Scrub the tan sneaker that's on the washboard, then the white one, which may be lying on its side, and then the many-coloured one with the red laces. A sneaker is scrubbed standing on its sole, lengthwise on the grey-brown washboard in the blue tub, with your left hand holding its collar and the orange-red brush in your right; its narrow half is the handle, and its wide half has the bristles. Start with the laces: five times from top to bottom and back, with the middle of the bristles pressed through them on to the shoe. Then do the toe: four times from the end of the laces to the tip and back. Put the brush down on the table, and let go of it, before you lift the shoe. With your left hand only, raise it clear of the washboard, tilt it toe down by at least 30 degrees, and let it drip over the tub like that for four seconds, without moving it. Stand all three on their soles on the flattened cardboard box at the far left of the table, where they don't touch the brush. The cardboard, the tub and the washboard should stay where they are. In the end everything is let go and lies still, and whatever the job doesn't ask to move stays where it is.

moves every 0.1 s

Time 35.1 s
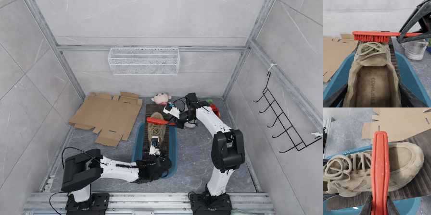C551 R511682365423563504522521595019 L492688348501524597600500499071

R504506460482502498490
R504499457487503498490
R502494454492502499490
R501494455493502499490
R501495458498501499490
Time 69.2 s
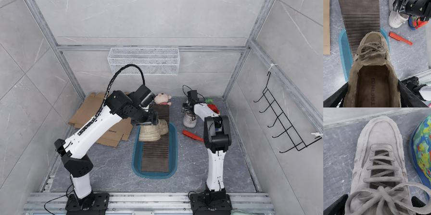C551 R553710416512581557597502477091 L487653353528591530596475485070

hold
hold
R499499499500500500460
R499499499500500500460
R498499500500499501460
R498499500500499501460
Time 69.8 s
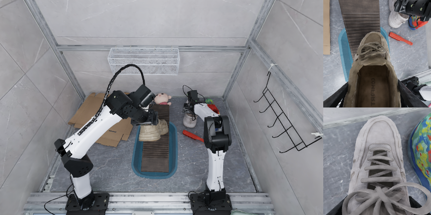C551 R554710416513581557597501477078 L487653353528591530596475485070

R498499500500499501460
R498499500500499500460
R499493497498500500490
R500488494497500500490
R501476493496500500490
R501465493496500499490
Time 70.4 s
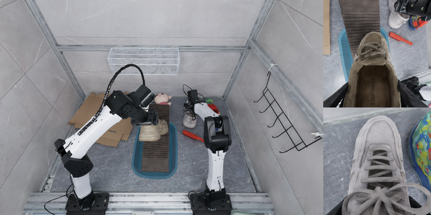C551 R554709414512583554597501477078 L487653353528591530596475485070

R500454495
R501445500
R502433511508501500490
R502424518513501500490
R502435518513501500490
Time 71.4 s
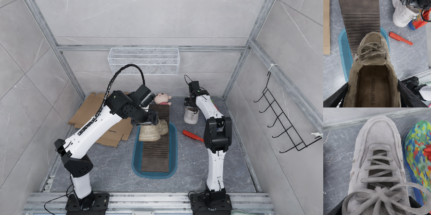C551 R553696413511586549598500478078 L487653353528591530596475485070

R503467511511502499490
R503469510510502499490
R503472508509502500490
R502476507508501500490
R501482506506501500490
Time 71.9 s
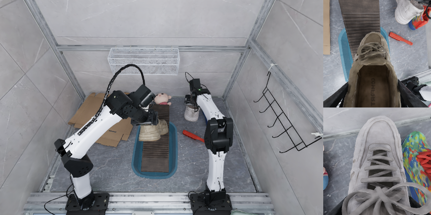C551 R554689415512583555597501477078 L487653353528591530596475485070

R500491504504500500490
R500500503
R500506500
R499508499
R499507498
R499507498
R500507498
R500507498
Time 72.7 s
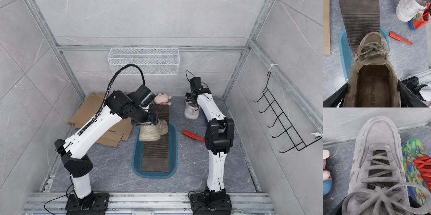C551 R554686416512581558597502477078 L487653353528591530596475485070

R500507498
R499506498
R499504499
R499502500
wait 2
R498497497 L499495506507498498490
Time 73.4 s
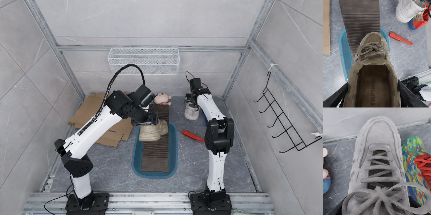C551 R554687416512581557597502477078 L487653353528591531596475485070

R496492493 L498490513515496496490
R492488488 L489486515523494494490
R489484482501500500490 L483478515529494492490
R484480475502500500490 L476477517530496492490
R483477472503500500490 L473478521529499493490
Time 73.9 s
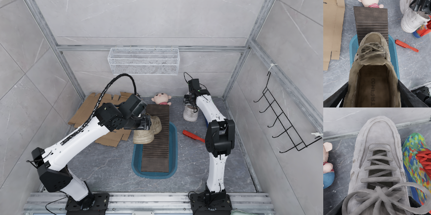C551 R550686411511582557598502479078 L477655353527584548596478485070

R484477473504501499490 L473483528524501495490
R487479474504502499490 L471489533520501497490
R488483475504502499490 L471491536517501498490
R488485475504502499490 L473491533516503498490
R488486475504502499490 L476489531516505497490
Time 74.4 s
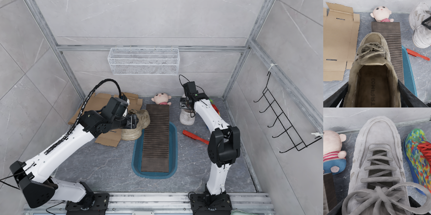C551 R543680401509580559598502482078 L462658360524577559597481485070

R488485476504502499490 L477487530517506497490
R488484476504502499490 L478486531517507496490
R488485476504503498490 L478485532517507497490
R489486475503503498490 L478485532518507497490
R490488475503503498490 L478484532519507497490
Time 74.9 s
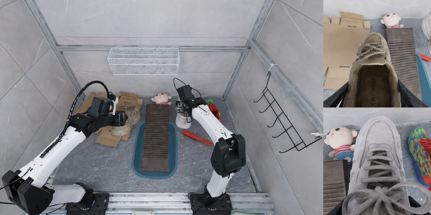C551 R534674390507577564599503485078 L445662369523573565597484483070

R491489474502503498490 L478483532519507497490
R492491472501504497490 L477481533520507497490
R492492472501504497490 L477480535521507498490
R492493472501504497490 L477480535521508498490
R492495472501504496490 L477480534522508499490
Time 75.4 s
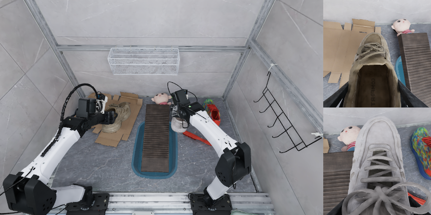C551 R527669380505574567599504488078 L430666377522568570598486483070

R492496473501504496490 L478482535522508499490
R491498474502504496490 L478486536522508499490
R491499475502504496490 L478488537521509500490
R490502476502504496490 L478492538520509500490
R489504478503504496490 L477493537520509501490
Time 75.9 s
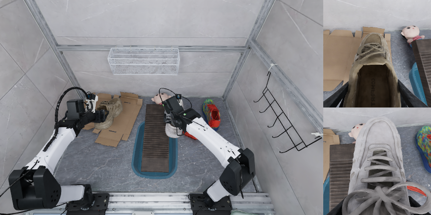C551 R517667370503572570600505491077 L415670385521561577598488483070

R489507480503504495490 L477493536521509501490
R488508482503505495490 L477492535521509502490
R488508484504505495490 L476491535521509502490
R488509485505505496490 L476490535522509503490
R488511486505505495490 L475490534522509503490
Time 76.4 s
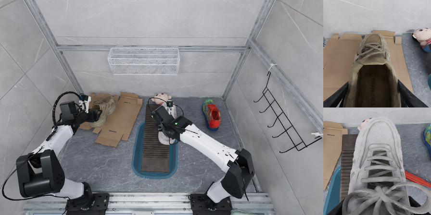C551 R507670361500570571600504495077 L401678393520555581598490483070

R487510487506505495490 L475491533522509503490
R486508489507505495490 L475491533521510503490
R485511490507505495490 L475492532521510504490
R486516491506505494490 L475492532521510504490
R485520491505505493490 L474489532521509505490
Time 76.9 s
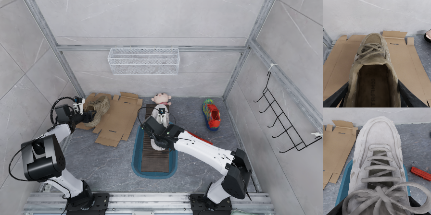C551 R497671354496566575600507499077 L388688400519550584598491483070

R488523493504505492490 L475485532521509505490
R492524495504505492490 L477479531521509505490
R497522498504505492490 L482474529521509506490
R503516502505506492490 L491469524520509506490
R506516504505506492490 L496473520519510505490
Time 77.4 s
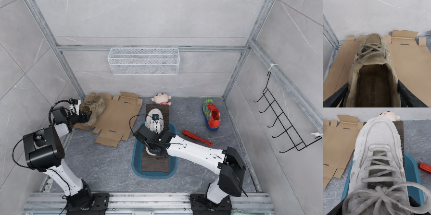C551 R490676350495566575600507501077 L378694405518546587598493483070

R508516504504506491490 L499477517517510504490
R508518504504505491490 L498481516515509504490
R508518503503505490490 L497482515514508504490
R508517503503505490490 L497481515514508504490
R508516503503505490490 L498479515514508504490
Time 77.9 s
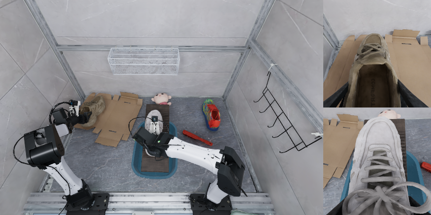C551 R490679350495565576600507501077 L377697406519545587598493482070

R509516503503505490490 L498480515514508504490
R509517503503505490490 L498479515514508504490
R510516504503505490490 L499477515515508504490
R510514504503505490490 L500475514514508504490
R511512504503505491490 L501473514514508504490
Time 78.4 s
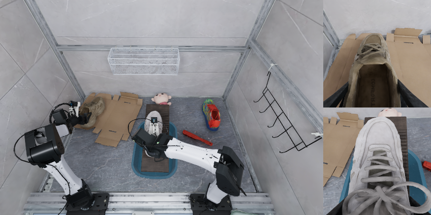C551 R489680349495565575600507501077 L375699406519545587598493483070

R511511504503505491490 L502473514514508504490
R511511504503505490490 L502473514514508504490
R511510504503505490490 L502473514514508504490
R511509504503505491490 L502475512513508504490
R510505502503504493490 L503479508511506503490
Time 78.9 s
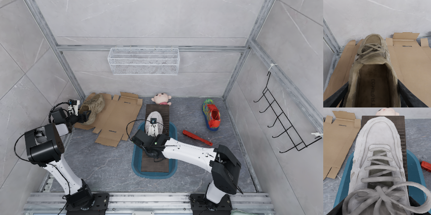C551 R490683350499565576600502499077 L375695409521539590598496478070

R509501501502503495490 L503485505508505502490
R507499500501502496490 L503492503505503501490
R505500500 L501497501
R502500500
L498502500
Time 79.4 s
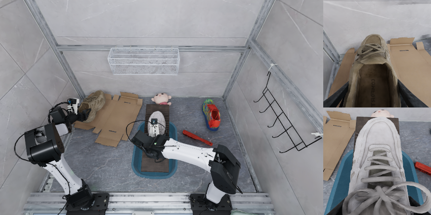C551 R492683350504563577600498497077 L377691410525533591597499474070

L498503499
L498503499
R498498500 L499502499
R498498501 L499502500
R498498501 L499502500
R498498501
R498498501
R498498501
R498498500 L497507502498498501490
R498498500 L494512503497497502490
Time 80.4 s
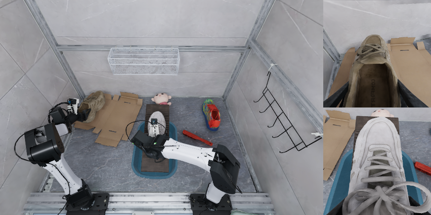C551 R492683350504563577600498497077 L376692410524534591597499475070

R497503501501500503490 L491519506496496503490
R495507502501501504490 L490522508496496504490
R495513503501501504490 L491521509497497503490
R496519503500501504490 L493519508498498503490
R500522501 L497513506
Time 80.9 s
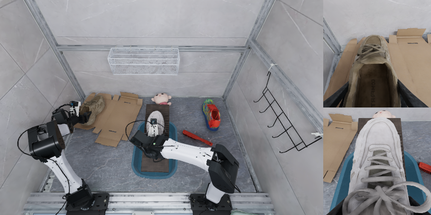C551 R490685351502562578600501496077 L373702412520540589598499479070

R502523499499501500490 L499508504
R502519497 L500502503502500502490
R501516498498500500490 L501503503
R503513498499500500518 L502502502501500501525
R503511498499500500518 L502502501500500501525
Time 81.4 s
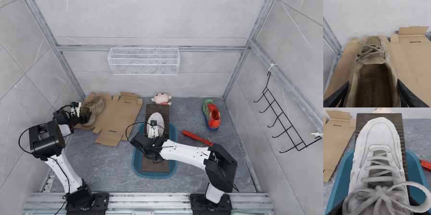C551 R490687352503561579600502495085 L372702413519537591598502479083

R503511497499500500516 L502503500500500500522
R504515494496499498500 L504515495494500498500
R506519492494498497500 L507524490490500495500
R506520491493497496500 L507528489489500495500
R509515484492498495500 L506516480487500494500
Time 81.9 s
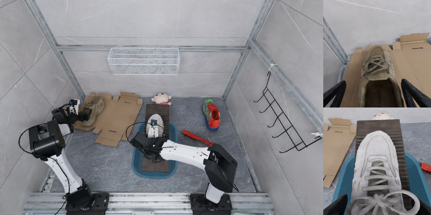C551 R490687353504559581600503493094 L371697415518531593597507479094

R510506479492499495500 L506503472485500493500
R510500480493500496500 L506497470486501493500
R509487475494499496500 L505475468491499495500
R507476472495499496500 L507468466494498496500
R506465470497496498500 L520472461494497495500
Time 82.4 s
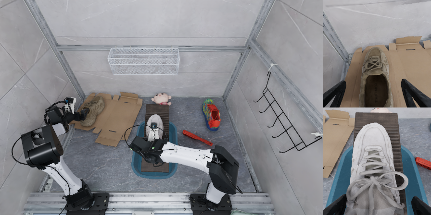C551 R491686347505562578600500494094 L372688408518535592598505479094

R506460472498493499500 L530477460494496495500
R516467481499490499495 L536491462493496495500
R523475490499486499495 L539503466492495494500
R522486494499485497500 L534512473491495493500
R524498500498483496494 L532515474491493493500
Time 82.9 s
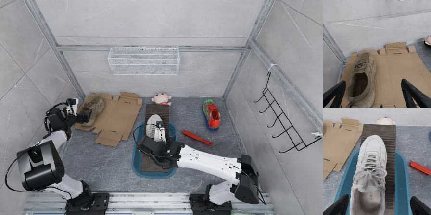C551 R496671339494561579600504505090 L385675396517531593598507480094

R520505505498481496494 L531513474492492494500
R518509506497481496500 L530513474492492495500
R516505506498479498494 L530510474493492495500
R514503506499478499495 L529511474493492496500
R512505505499479499500 L527515475492492495500
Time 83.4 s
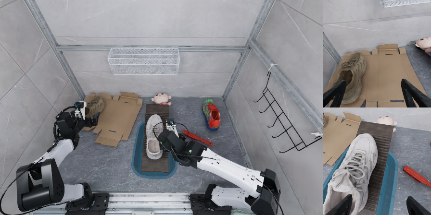C551 R510673342484562577598501519079 L399672388515530594598505483094

R512504504499478500495 L528516474492491496500
R511504505499476500495 L527517473491490496500
R510504504499477501500 L524519474491491496500
R509503504501476501494 L523518474491490497500
R507504504501475502494 L522519474491489497500
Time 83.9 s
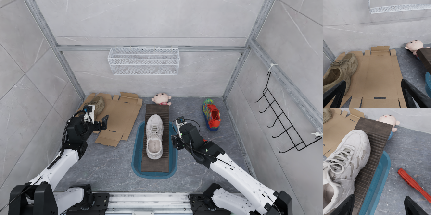C551 R523675346472563572594501535071 L415668379513527595599503485094

R506505504502476502500 L521520475491490498500
R507505504502476502495 L520520475492489498500
R506506504503475502495 L519521475492488499500
R506506504504477503500 L518522476492488500500
R505508504504477503495 L517522476492488500500
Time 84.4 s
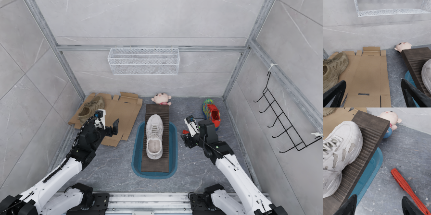C551 R535678349463564567588502547065 L431666370513526596599501486094

R504510504504477503495 L516522477493487500500
R503510505504478503500 L515523477493488501500
R504513504504479503500 L515523477493488502500
R504514504504479503500 L515523477494487502500
R505514504504480503500 L515523478494488502500
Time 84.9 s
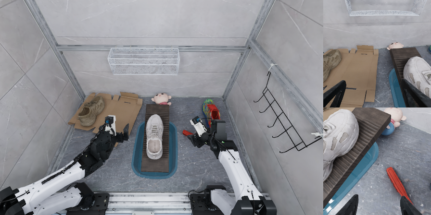C551 R544685352454564562581502558061 L446666361512525596599498488094

R505515503504480503492 L516523479495488503500
R506515503504480503492 L516520480496488504500
R506514502504481504500 L517516481497489504500
R507514503504481504500 L518512481498489503500
R507512503505480505500 L518510481499488503500
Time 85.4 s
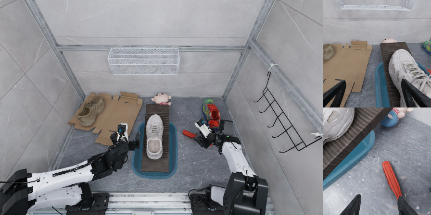C551 R551693354448565555574502567054 L459670353510527596599497490094

R507509504505481505500 L518511481499489504500
R508507505505481505492 L518512480499489505500
R508507504505482506492 L517512480499489506500
R508507503504483506495 L516512480500490507500
R508509502503484507500 L516512481500491507500
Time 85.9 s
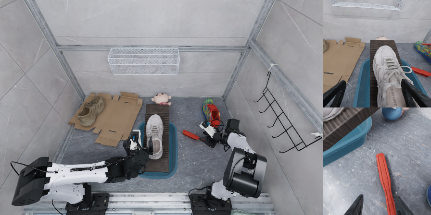C551 R562702357441566547563500578046 L476671344509527596600493493094

R507508502503485508500 L515513482501491508500
R506507502502487508500 L515511483502492509500
R500503500502489509500 L506510487502493509500
R496503499501491509494 L501512491502493510500
R494503499501492510494 L498513495502493510500
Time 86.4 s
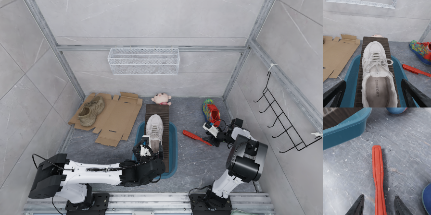C551 R568707360437566542554498584043 L486673338507528596599491495094

R495505500500494510500 L500513496503494511500
R495504500500495510500 L499513496503495511500
R494501499500496510500 L496511496503495511500
R493499499500496510500 L496509497503495511500
R493499499500497510500 L495508497503495511500
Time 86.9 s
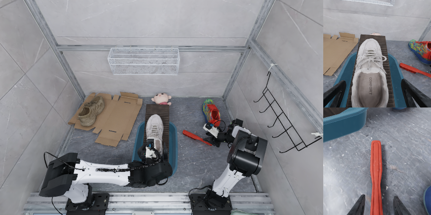C551 R570711361436566539551498586041 L491675337506528596599490496094

R493500499500497511500 L494509497503496512500
R493500499499497511500 L494510497503496512500
R493498499500497511500 L493509497503496512500
R491495498500498510500 L491508498504496512500
R490494496500498510500 L488506499504496512500
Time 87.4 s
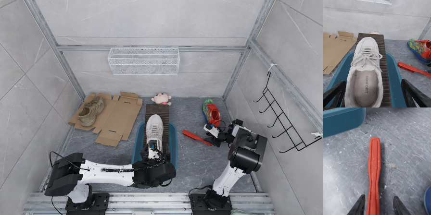C551 R571713362435566538550498587041 L494676337506528596599490497094

R490493496499498511500 L486506499504496512500
R490493496499499511500 L487506499504496511500
R490493496499499511500 L487506499503496511500
R490494496499499510500 L487506499503496511500
R492495498500499508500 L489505499502497510500
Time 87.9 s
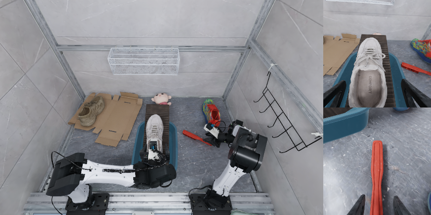C551 R569713361431563537549502587041 L492677337502526597600495499094

R494496499500499505500 L492502499501498507500
R497497500 L495501499500499504500
R499498500
hold
hold
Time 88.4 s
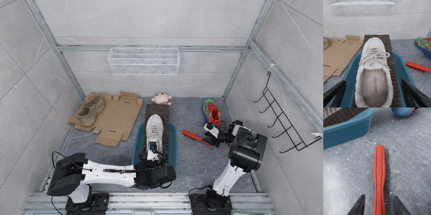C551 R568711361429560537548504588041 L490677336499525597600501501094

hold
hold
R500511505501502498500 L503508506500499498500
R499519509501502497500 L503516512500498496500
R498520508501502498500 L503516512500498496500
